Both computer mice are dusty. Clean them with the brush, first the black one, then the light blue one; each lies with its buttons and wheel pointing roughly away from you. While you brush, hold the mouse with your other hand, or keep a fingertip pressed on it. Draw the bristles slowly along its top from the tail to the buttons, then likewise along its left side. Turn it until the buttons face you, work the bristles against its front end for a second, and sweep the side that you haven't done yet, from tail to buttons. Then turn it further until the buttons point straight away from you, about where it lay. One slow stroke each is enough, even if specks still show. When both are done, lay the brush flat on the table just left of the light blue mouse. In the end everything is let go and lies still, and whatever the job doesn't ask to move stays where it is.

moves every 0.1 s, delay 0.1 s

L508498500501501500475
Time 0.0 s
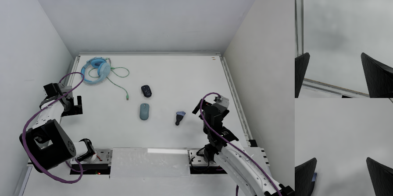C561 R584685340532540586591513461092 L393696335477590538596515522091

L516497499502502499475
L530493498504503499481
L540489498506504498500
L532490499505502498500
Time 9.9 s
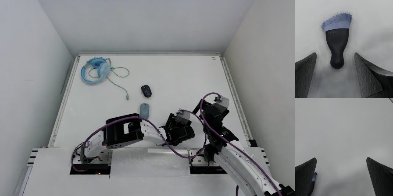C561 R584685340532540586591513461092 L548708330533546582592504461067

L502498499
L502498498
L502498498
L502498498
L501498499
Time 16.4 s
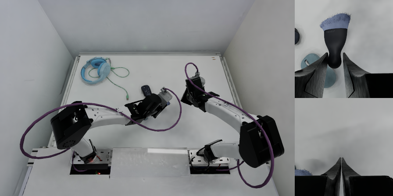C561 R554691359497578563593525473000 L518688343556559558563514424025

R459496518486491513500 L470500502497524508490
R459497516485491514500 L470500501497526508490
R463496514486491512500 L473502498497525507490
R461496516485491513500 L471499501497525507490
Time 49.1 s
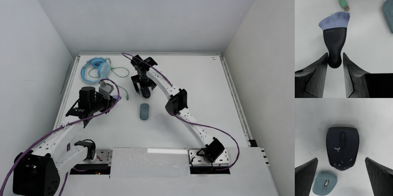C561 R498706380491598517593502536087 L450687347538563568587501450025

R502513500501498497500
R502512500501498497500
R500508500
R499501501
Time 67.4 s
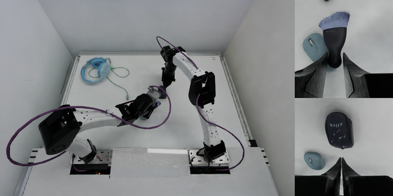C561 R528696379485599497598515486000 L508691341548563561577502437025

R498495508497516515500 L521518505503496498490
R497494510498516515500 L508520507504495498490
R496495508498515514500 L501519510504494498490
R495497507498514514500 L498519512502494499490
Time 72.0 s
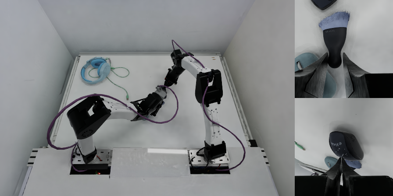C561 R528702384459591498584536459000 L515704350542568560580504440025

R502519500 L504499500
R502518500 L502499500
R501517499
R501516499
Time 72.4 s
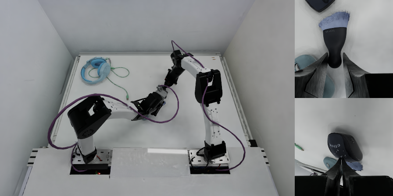C561 R528703384459591497584536460000 L516704350544568559579503438025

R501515500
R501515500
R501514499
R501514499
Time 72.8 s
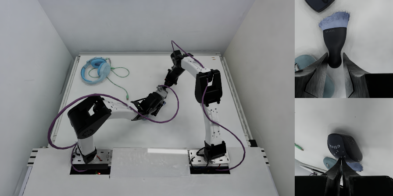C561 R528703384458591497584537461000 L516704350544568559579503438025

R502513500
R502513500
R502513500
R508522498498500493500 L501499505
R514531495497499489500 L502499510499499501490
R514531495497499490500 L503498514
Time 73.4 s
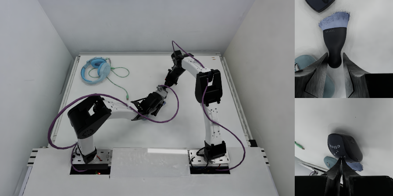C561 R528704384457590496583538460000 L516704350544568559579503439025

R514530495497499490500 L503498515498500502490
R513530495497499490500 L503499511497500502490
R513530495497499490500 L503500508496501503490
R513530495497499490500 L505501505496501503490
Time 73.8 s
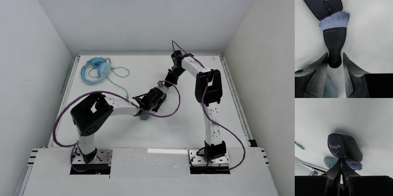C561 R528704384457590496583538460000 L518703355543569559579503439025

R513530495497499490500 L505500506497500503490
R514530495497500490500 L505499506498499502490
R513530494496500490500 L506499506
R513530494496499490500 L507498506499498501490
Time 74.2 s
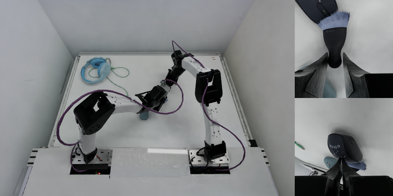C561 R528704384457590497583538460000 L520703355542573555578502438025

R513530494496499490500 L508498506499497501490
R513530493496499489500 L504496509501495502490
R513530493496500489500 L500494512503493503490
R513530493496500489500 L498493513504492503490
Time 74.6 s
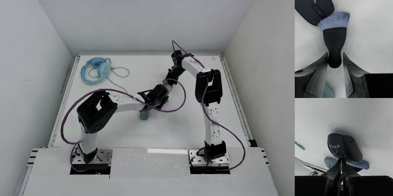C561 R528704384457590497583539461000 L521704356540576552578502437025

R513530493496500489500 L497493514505492503490
R513530492496500489500 L500493512504493502490
R513530492496500489500 L503493511503494501490
R513530492495500489500 L505494510502494501490
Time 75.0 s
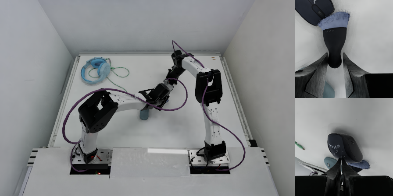C561 R528704385457590497583539461000 L521703356538577551578503437025

R513530492495500489500 L507494510502495501490
R513530492495500489500 L508494510502495500490
R513530492495500489500 L509494509501496500490
R513530492495500489500 L499492506502496500490
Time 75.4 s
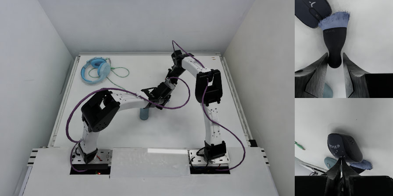C561 R528704385457590497583539461000 L523703356536579549578503438025

R513530491495500489500 L490489503502496499490
R513530491495500489500 L475485498503496499490
R513530491495500489500 L462480493503496499490
R513530491495500489500 L464480494503496499490
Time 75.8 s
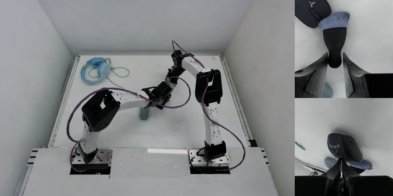C561 R528704385457590498583539461000 L523703356536580549578503438025

R513530491495500489500 L465477495504498498490
R513530491495500489500 L465480494504501499490
R513530491495500489500 L457486490
R513530491495500489500 L461489505504507500490
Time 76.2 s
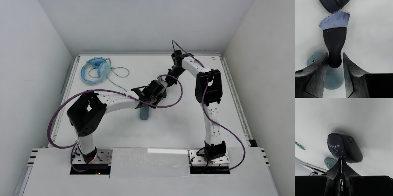C561 R528704385457590498583539461000 L511697355535578552581504441025

R513530491495500489500 L470491520506513499490
R513530491495500489500 L478497527507516499490
R513530491495500489500 L482503530508519499490
R513530491495500489500 L488504531508522499490
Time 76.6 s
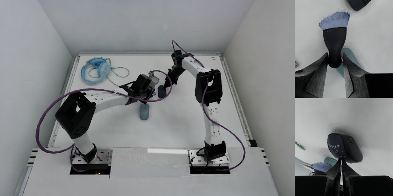C561 R528704385457590498583539461000 L500693363537576554577507437025

R513530491495500489500 L493506529508522499490
R513530491495500489500 L493509531507522500490
R513530491495500489500 L496505535508523499490
R513530491495499489500 L500497536510523497490
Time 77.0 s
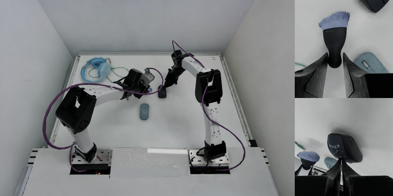C561 R528704385457590498583539461000 L494697373545574551566511426025

R513530491495500489500 L501491541512523495490
R513530491495500489500 L501491541512523495490
R513530491495500489500 L502493539511523496490
R513530491495500489500 L508496540509520497490
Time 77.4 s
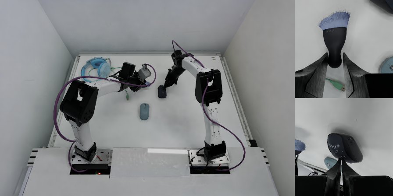C561 R528704385457590498583539461000 L490697386554569548553516417025

R513530491495500489500 L515498538507517497490
R513530491495500489500 L518499528504514497490
R513530491495500489500 L520503522501510498490
R513530491495500489500 L519506517498507498490
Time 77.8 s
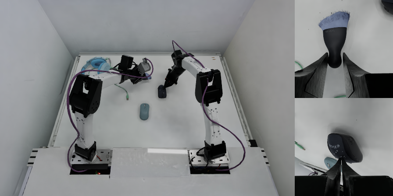C561 R528704385457590498583539461000 L492697400560564547543523413025

R513530491495500489500 L516505511498505499490
R513530491495500489500 L517507499496507499490
R513530491495500489500 L519509487494509500490
R513530491495500489500 L517506486495508499490
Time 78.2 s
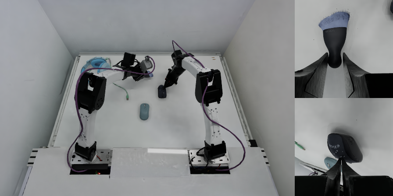C561 R528704385457590498583539461000 L495698406562564546541523412025

R513530491495500489500 L519507485495508499490
R513530491495500489500 L520507482495509499490
R513530491495500489500 L522507482494509499490
R513530491495500489500 L520506484495508499490
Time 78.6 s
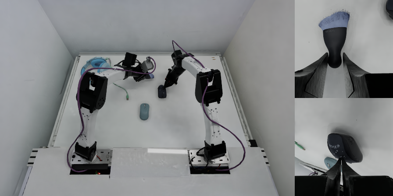C561 R528704385457590498583539461000 L497700405563566541537521409025

R513530491495500489500 L518505485496508498490
R513530491495500489500 L517504484496507498490
R513530491495500489500 L517504484496508498490
R513530491495500489500 L519505484495508499490
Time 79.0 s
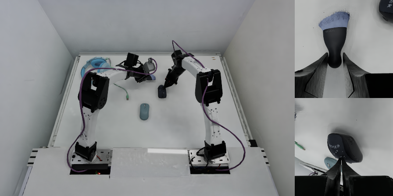C561 R528704385457590498583539461000 L499702403564567538534519408025

R513530491495500489500 L519505484495508499490
R513530491495500489500 L516504486496507498490
R513530491495500489500 L513502486496506498490
R513530491495500489500 L511501487497505498490
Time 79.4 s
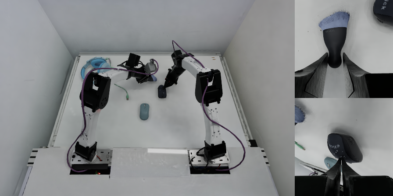C561 R528704385457590498583539461000 L501703402565568534531518407025

R513530491495500489500 L511501488497504498490
R513530491495500489500 L511501489497504498490
R513530491495500489500 L511501489497504498490
R513530491495500489500 L510501489497504498490
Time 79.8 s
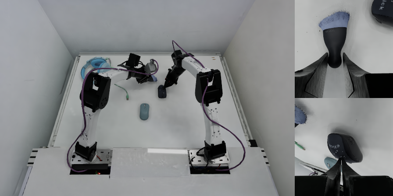C561 R528704385457590498583539461000 L502703401565568533530517406025

R513530491495500489500 L507501492498503499490
R513530491495500489500 L503501495
R513530491495500489500
R513530491495500489500 L498501500
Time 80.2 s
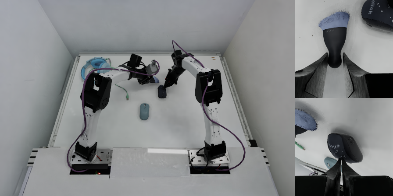C561 R528704385457590498583539461000 L504703399568567530527515405025

R513530491495500489500 L498501501
R513530491495500489500 L498501501
R513530491495500489500 L498501501
R513530491495500489500 L498501501
R513530491495500489500
R513530491495500489500
R513530491495500489500
R513530491495500489500
R513530491495500489500 L500500498499501501490
R513530491495500489500 L501500496498504501490
R513530491495500489500 L501500496498503501490
R513530491495500489500 L501498498
R513530491495500489500 L502496500
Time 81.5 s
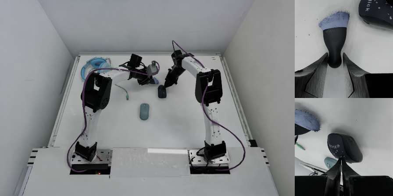C561 R528704385457590498583539461000 L504704398567569527525514404025

R513530491495500489500 L502496501
R513530491495500489500 L502495502
R513530491495500489500 L503495502
R513530491495500489500 L502495502
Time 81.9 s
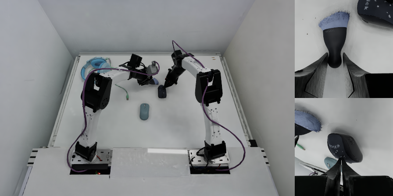C561 R528704385457590498583539461000 L504704397567569526524513404025

R513530491495500489500 L502496501
R513530491495500489500 L501498501
R513530491495500489500
R513530491495500489500
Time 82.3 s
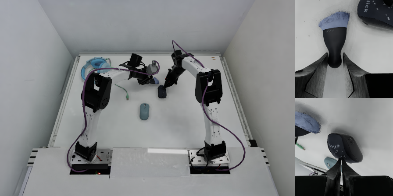C561 R528704385457590498583539461000 L504703398568569526524513404025

R513530491495500489500
R513530491495500489500
R513530491495500489500 L500501497499502501490
R513530491495500489500 L501501495498504501490
R513530491495500489500 L502500493497506502490
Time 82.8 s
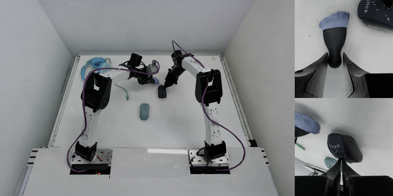C561 R528704385457590498583539461000 L504702398568569526523513404025

R513530491495500489500 L503500491497507502490
R513530491495500489500 L502501489496508502490
R513530491495500489500 L502502487495508503490
R513530491495500489500 L502503486495508503490
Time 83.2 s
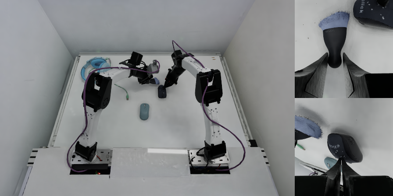C561 R528704385457590498583539461000 L505701397568570521518512402025

R513530491495500489500 L500503485495508503490
R513530491495500489500 L500503483495509503490
R513530491495500489500 L500503483495509503490
R513530491495500489500 L501503484495509503490
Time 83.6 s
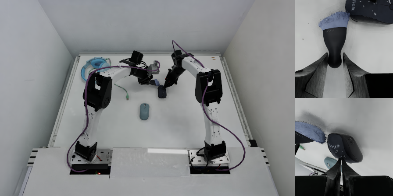C561 R528704385457590498583539461000 L505701395568572514511509401025

R513530491495500489500 L501503483495509503490
R513530491495500489500 L502503482495509503490
R513530491495500489500 L502503481495509503490
R513530491495500489500 L503504479494509503490
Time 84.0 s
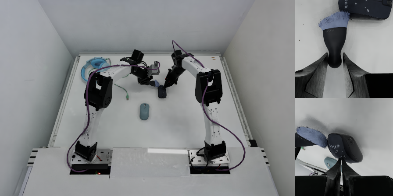C561 R528704385457590498583539461000 L505701393567574509505508400025

R513530491495500489500 L503505478494509504490
R513530491495500489500 L504505476493509504490
R513530491495500489500 L504506474493510504490
R513530491495500489500 L505506474493510503490
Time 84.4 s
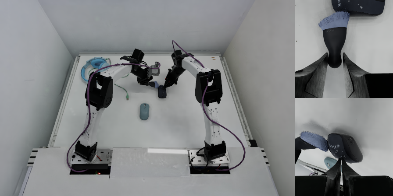C561 R528704385457590497583539461000 L504700391565576503498506400025

R513530491495500489500 L506506474493510502490
R513530491495499489500 L506507473492510501490
R513530491495500489500 L507507472492510500490
R513530492495500489500 L507508471491510499490
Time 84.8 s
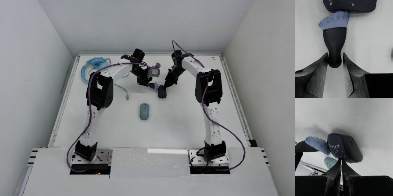C561 R528704385457590497583539461000 L504700389564577498491505400025

R513530491495500489500 L508508470491511499490
R513530492495500489500 L509508472491511498490
R513530492495500489500 L510505474492511498490
R513530492495500489500 L511502475493510497490
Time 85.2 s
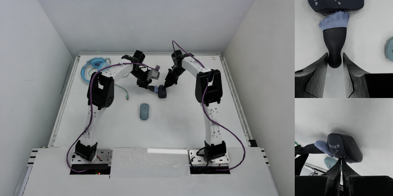C561 R528704385457590497583539461000 L504701385563577490484500401025

R513530492495500489500 L511501474493510497490
R513530492495500489500 L511500473493511497490
R513530492495500489500 L511501474493511496490
R513530492495500489500 L510501474493511496490
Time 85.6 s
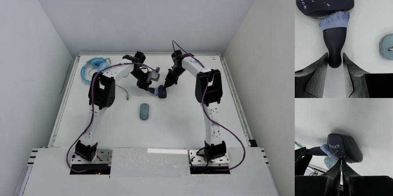C561 R528704385457590497583539461000 L504702382563576484478498403025

R513530492495500489500 L510501473492510496490
R513530492495500489500 L509500472492510496490
R513530492495500489500 L508500473492510497490
R512530492495499489500 L505500473492510497490
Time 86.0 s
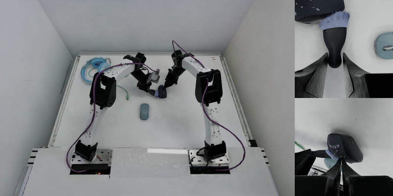C561 R528704385457590497583539461000 L505702378563574477470496405025

R513530492495500489500 L501500474492510498490
R513530492495500489500 L497492477493508498490
R512530492496500490500 L495483480493505499490
R505513495497500495500 L491467484494503499490
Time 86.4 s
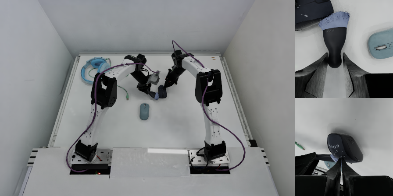C561 R528704385457590497583539461000 L505702375562572470463494407025

R498496497499500500500 L487454486495502500490
R498492497 L488460487495501500490
R498489497 L489471487495501500490
R499487497 L490483486495500500490
